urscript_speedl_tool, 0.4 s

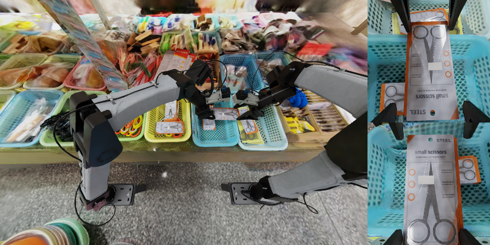R 248 432 276, -59 81 1, 3 0 100, 63. L 129 423 281, 68 73 -1, -3 1 -100, 76. Camera 575, -1 89 46, 100 1 0

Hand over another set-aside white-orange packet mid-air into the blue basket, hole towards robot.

speedl(in_tool([0.000, 0.000, 0.000, 0.00, 0.00, 0.00]), a=5) # right
rq_move(101) # right
speedl(in_tool([-0.001, 0.000, 0.015, 0.01, 0.01, 0.01]), a=5) # left
rq_move(46) # left
